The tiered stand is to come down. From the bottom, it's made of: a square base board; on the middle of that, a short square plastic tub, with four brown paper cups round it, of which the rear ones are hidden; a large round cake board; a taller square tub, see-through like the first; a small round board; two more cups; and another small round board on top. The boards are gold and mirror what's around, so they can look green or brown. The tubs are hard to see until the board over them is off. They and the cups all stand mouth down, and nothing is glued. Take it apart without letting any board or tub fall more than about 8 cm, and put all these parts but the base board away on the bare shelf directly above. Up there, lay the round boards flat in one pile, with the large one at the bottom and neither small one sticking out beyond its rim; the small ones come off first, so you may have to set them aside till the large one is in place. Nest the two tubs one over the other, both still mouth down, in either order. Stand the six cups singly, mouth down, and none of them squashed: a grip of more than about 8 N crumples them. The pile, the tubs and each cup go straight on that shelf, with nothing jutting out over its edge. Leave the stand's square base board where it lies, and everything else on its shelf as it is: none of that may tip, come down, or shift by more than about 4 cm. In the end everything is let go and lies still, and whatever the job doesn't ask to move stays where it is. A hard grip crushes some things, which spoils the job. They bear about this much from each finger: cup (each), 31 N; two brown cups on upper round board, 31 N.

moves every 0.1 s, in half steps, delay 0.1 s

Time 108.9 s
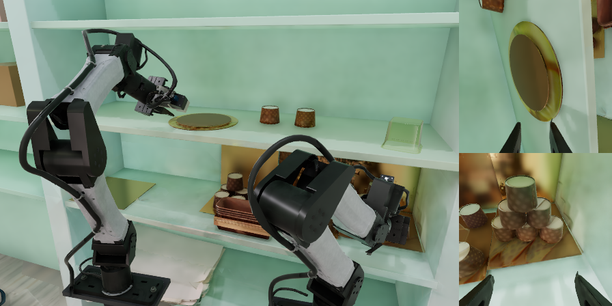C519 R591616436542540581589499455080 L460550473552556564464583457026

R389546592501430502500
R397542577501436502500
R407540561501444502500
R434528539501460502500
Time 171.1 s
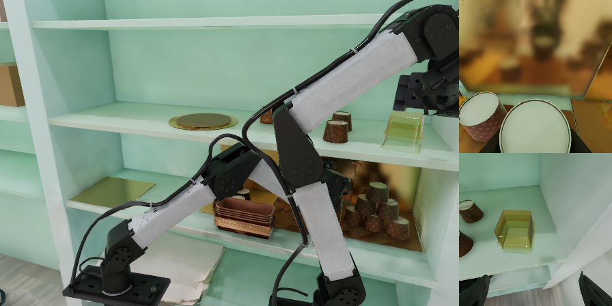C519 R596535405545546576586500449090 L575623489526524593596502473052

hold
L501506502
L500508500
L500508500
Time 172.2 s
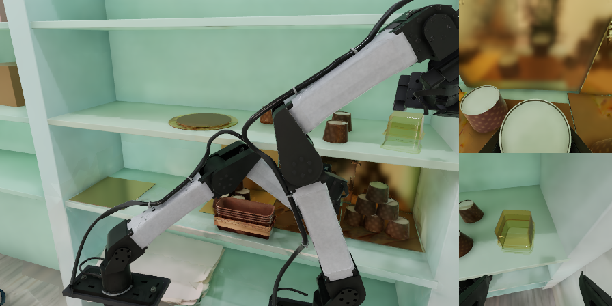C519 R596535405545546576586500449090 L572623483531524592595500468052

L447460401497534505500
L438462384497540505500
L431468372498544507500
L427474365498548509500
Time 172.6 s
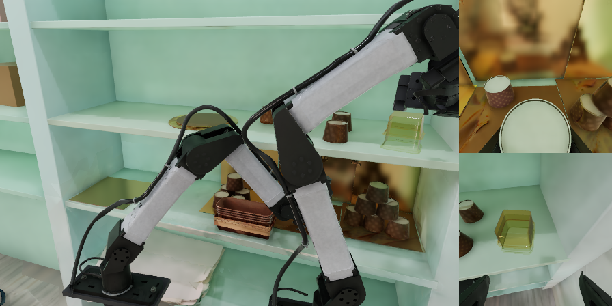C519 R596535405545546576586500449090 L561615465547524585588498452052

L424476361499550511500
L422478364497550513500
L420478364497548513500
L421462375497546511500
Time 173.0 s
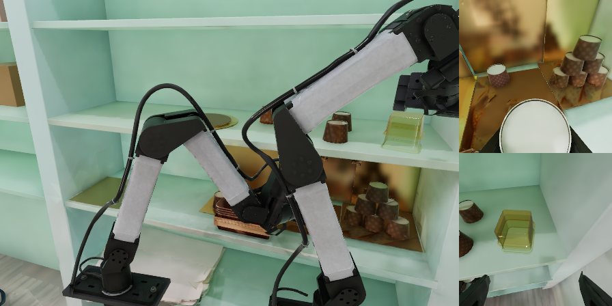C519 R596535405545546576586500449090 L548608443564527572575499433052

L420450383499546511500
L430412407499540504500
L441386423501536502500
L448372454500528500500
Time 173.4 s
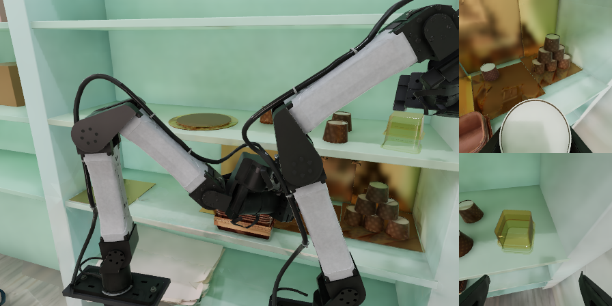C519 R596535405545546576586500449090 L535593428576531557560501420052

L455360479500522500500
L468344497501518496500
L475342507501516496500
L489360526502510499500
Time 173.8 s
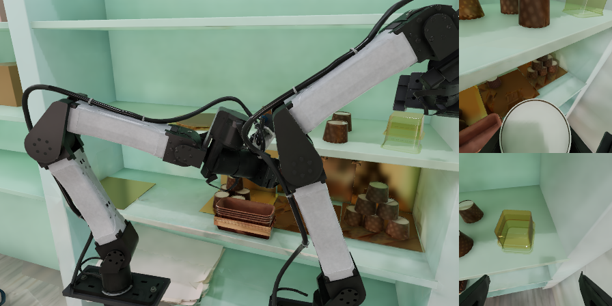C519 R596535405545546576586500449090 L528568425580533551553500416052

L502380537502508501500
L518404551504502499500
L531428560506498498500
L538442575509490493500
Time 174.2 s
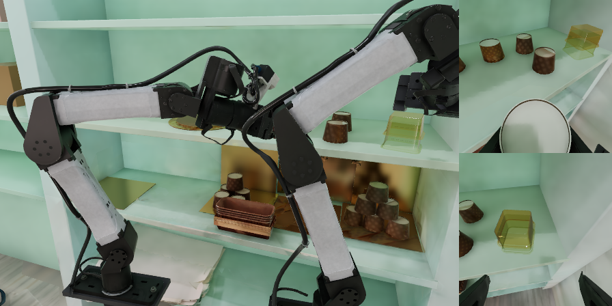C519 R596535405545546576586500449090 L528547434580528553556498417052

L539440587511484487500
L545462595511480489500
L550488598509480495500
L551534585505484505500
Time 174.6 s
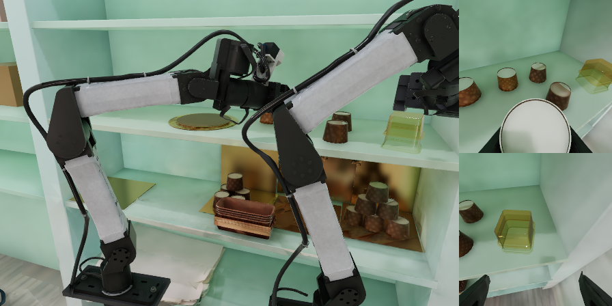C519 R596535405545546576586500449090 L535537448576518562564496423052

L546562574503486510500
L535574552503492510500
L528580540502496508500
L520602528499498517500
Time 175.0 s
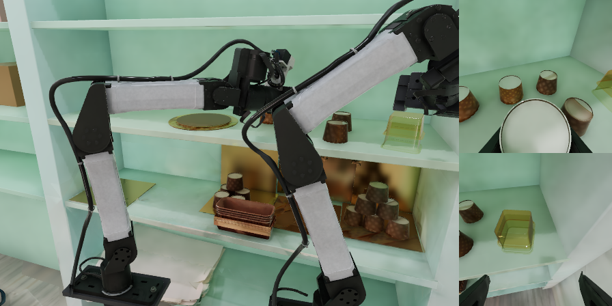C519 R596535405545546576586500449090 L542542456574515566567495426052

L516622520495500526500
L513602515496500524500
L508570512499500517500
L503546512501500512500
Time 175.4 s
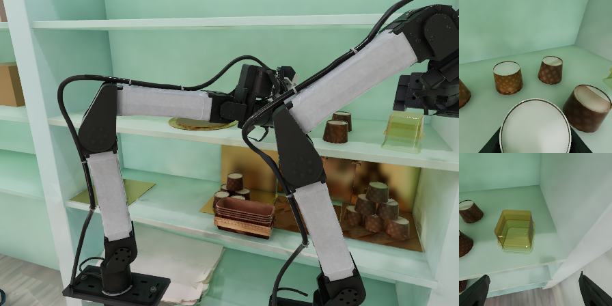C519 R596535405545546576586500449090 L544552457572521566568498426052

L501540512501500510500
L501542512501500512500
L501544512499500513500
L501538510499500511500
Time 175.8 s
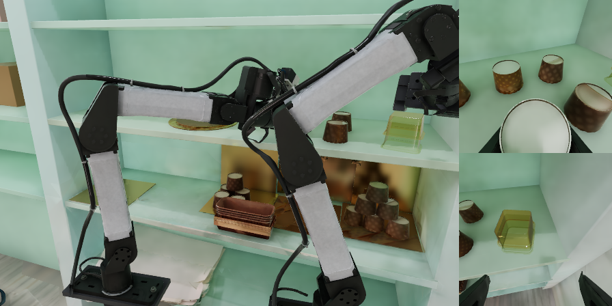C519 R596535405545546576586500449090 L544554457572522566568499427052

L502526506500500506500
L501512502
hold
hold
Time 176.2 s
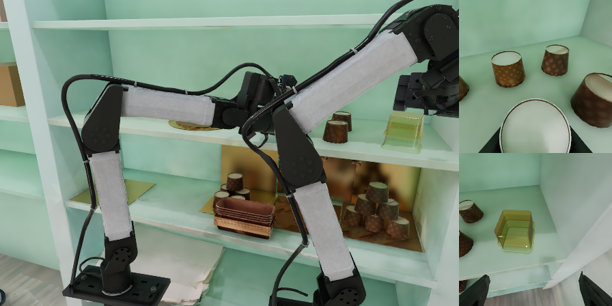C519 R596535405545546576586500449090 L544557458571524566568502427052

hold
L502500499500500500526
L502500499500500500526
L500500500500500500513
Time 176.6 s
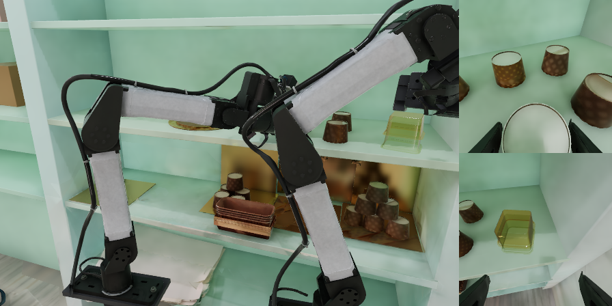C519 R596535405545546576586500449090 L544557458571524566568502427077

hold
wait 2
L489464491502500493500
L479432479504500486500
L461420463505502488500
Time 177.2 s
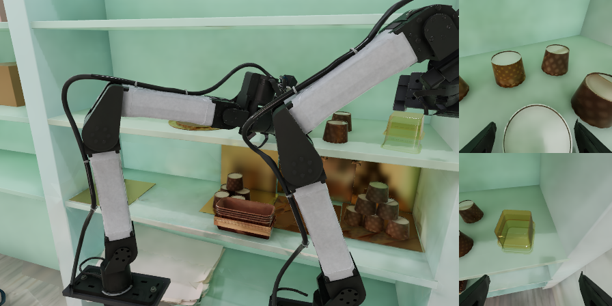C519 R596535405545546576586500449090 L544557458571524566568502427077

L443412454503500489500
L438426436504502491500
L442450427502504493500
L443490416501506496500
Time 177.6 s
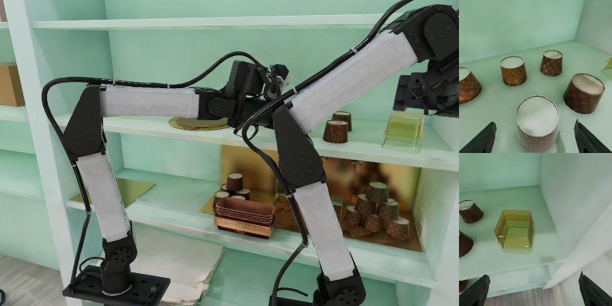C519 R596535405545546576586500449090 L536548450573522565566501425077

L443522408501508498500
L450534412501510498500
L457526421500508494500
L482544430500508494500
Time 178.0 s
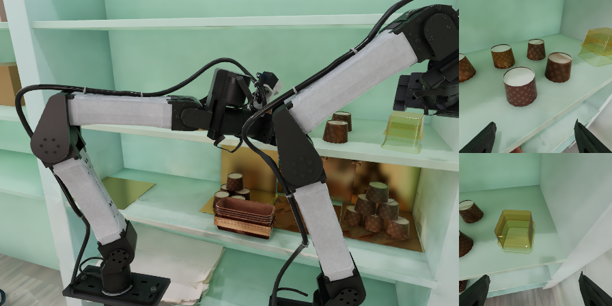C519 R596535405545546576586500449090 L529554435578522559560503420077

L503566437499510496500
L529602448498512501500
L548618455498512501500
L563634474497510505500
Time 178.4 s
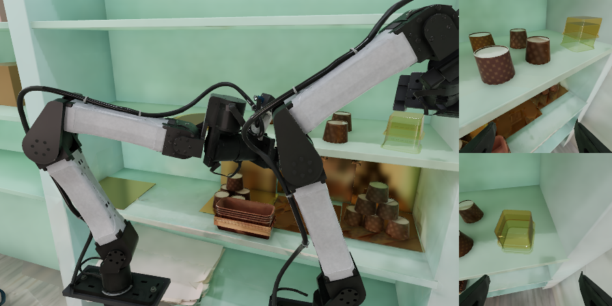C519 R596535405545546576586500449090 L533567426583517553554501416077

L571644486496508507500
L578630503497504505500
L583616514498498501500
L572612536497488503500
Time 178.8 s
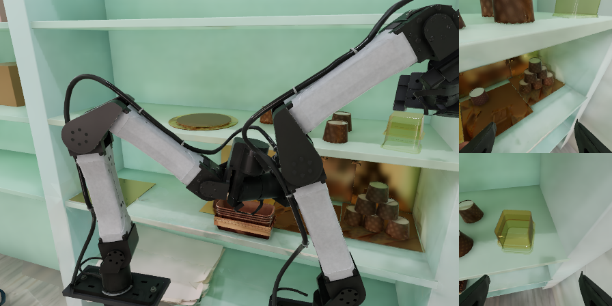C519 R596535405545546576586500449090 L547589426584518552553501415077

L564610557497478503500
L553586587496460501500
L545566610497446497500
L527542632496432495500
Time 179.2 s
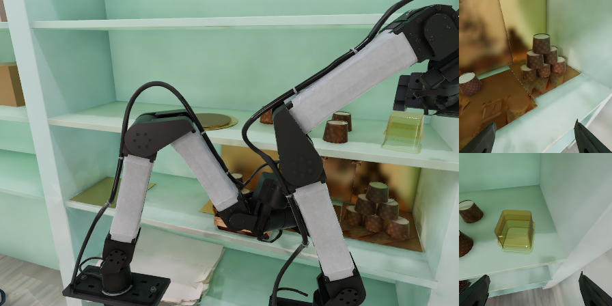C519 R596535405545546576586500449090 L556611437574525563564506423077

L513526642497426490500
L501512645499420488500
L495510645501418487500
L491510640503418487500
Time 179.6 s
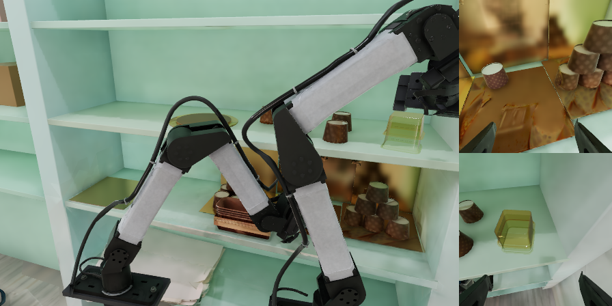C519 R596535405545546576586500449090 L559620460545527585587508451077

L488508636504420484500
L487502622506426484500
L487498610507432481500
L489492588509440479500
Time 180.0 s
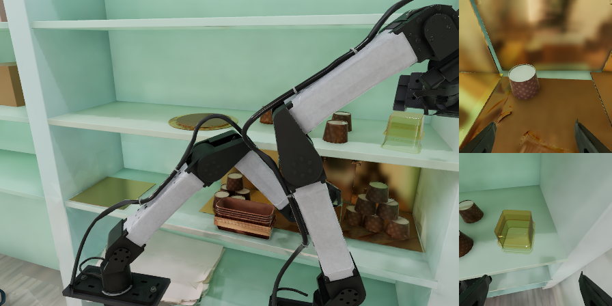C519 R596535405545546576586500449090 L558625481511528595598512486077

L492490575511448478500
L499486550510462476500
L504482530510472476500
L506480513511482480500
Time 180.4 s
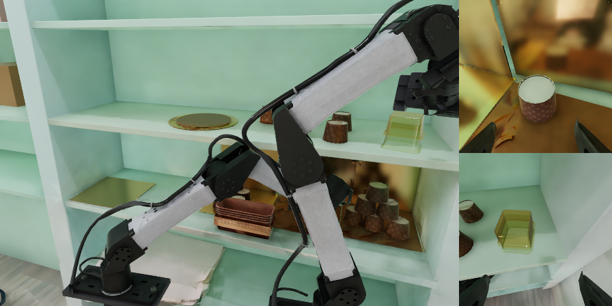C519 R596535405545546576586500449090 L558627491492528596599510505077

L504480505510488483500
L499484502507490490500
L501486502508492492500
L501486502509494493500
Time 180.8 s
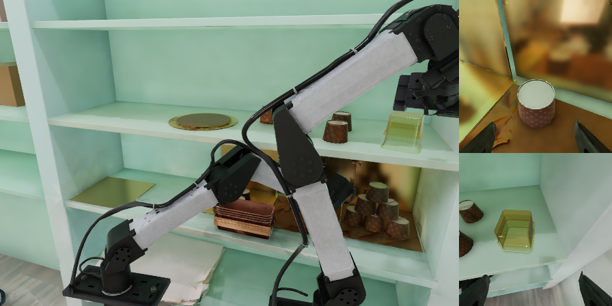C519 R596535405545546576586500449090 L559626491491527596600505508077

L500488500507494494500
L498492499504496499500
L499494498
hold
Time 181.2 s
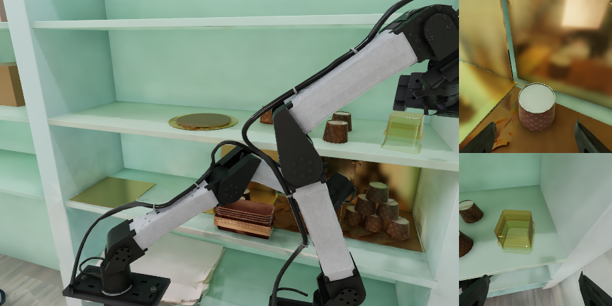C519 R596535405545546576586500449090 L558625491489524596599503511077

hold
hold
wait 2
L499510513498498501500
L497520526
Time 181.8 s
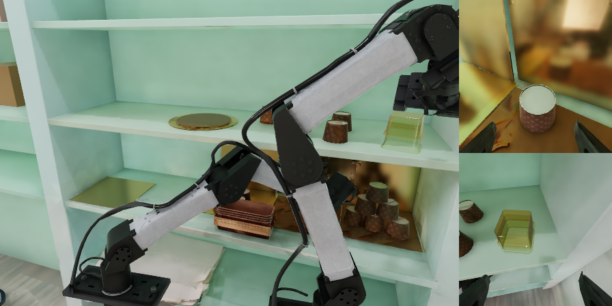C519 R596535405545546576586500449090 L558625492488524596599503511077

L497532540496498499500
L491540557494496500500
L490540567494496500500
L490538567492498500500
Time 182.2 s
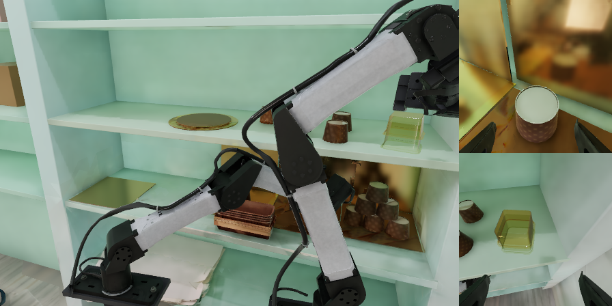C519 R596535405545546576586500449090 L557630499485524596599501515077

L497526549492502502500
L506514529494504502500
L510506512496506501500
L509502504496506501500
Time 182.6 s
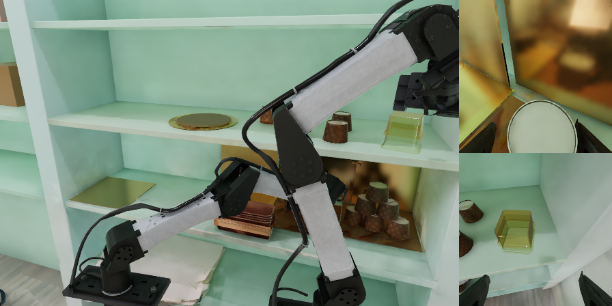C519 R596535405545546576586500449090 L556633505483526595599501517077

L507504502496506501500
L505504503494506502500
L505506503495506504500
L504504501497504503500
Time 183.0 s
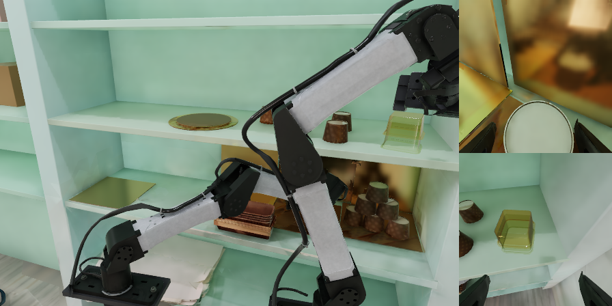C519 R596535405545546576586500449090 L557633505484526595599501516077

L502504501
hold
L501502502498502501495
L501500502498500501495
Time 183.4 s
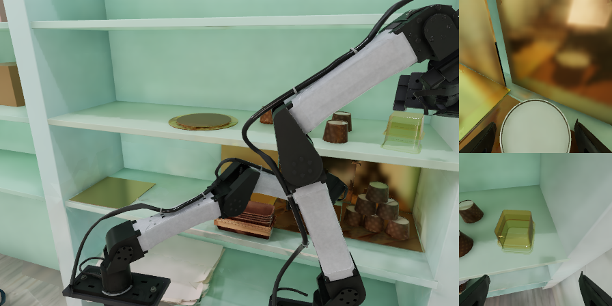C519 R596535405545546576586500449090 L557633505485527595599502515076

L499500502500500500495
L499498502501500498495
L499498502499500498495
L494504500499500502495
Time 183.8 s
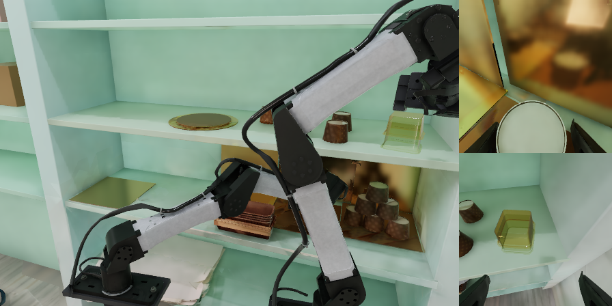C519 R596535405545546576586500449090 L558633505486527595599501514068

L496500499499500502495
L498498499500500500495
L500492500500500500495
L500492500500500500495
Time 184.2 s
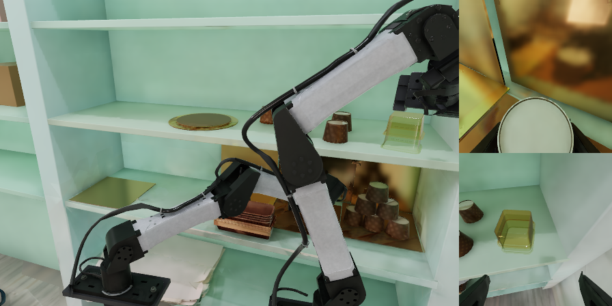C519 R596535405545546576586500449090 L557635505485528595599503514061

L502488499501500498495
L502488499501500498495
L500488500501500498495
L500490500501500498495
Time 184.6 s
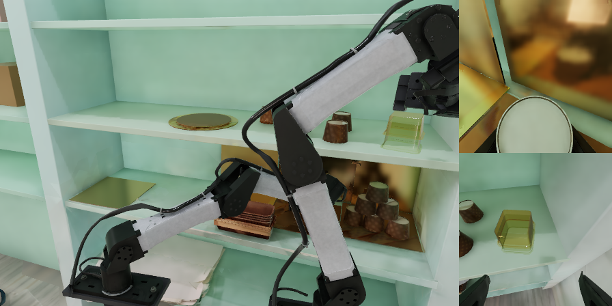C519 R596535405545546576586500449090 L557635505485528595599503514056

L502490499501500498495
L502490499502500499509
L502490499501500498495
L502490499501500498495
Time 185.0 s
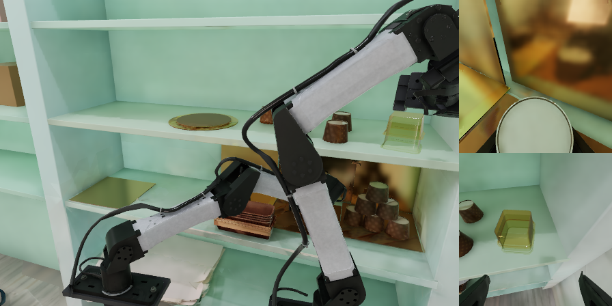C519 R596535405545546576586500449090 L557635505485528595599503514055

L512450497506498490495
L521408494510498483495
L517414481507498488495
L508436469505496495495
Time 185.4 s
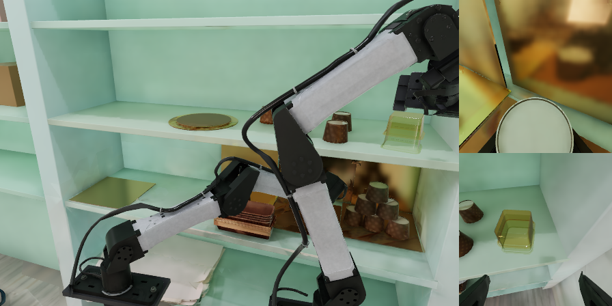C519 R596535405545546576586500449090 L557630505485528595599503515052

L506458446502498499509
L513474428504500499500
L516476437505500495500
L513478457506498490500
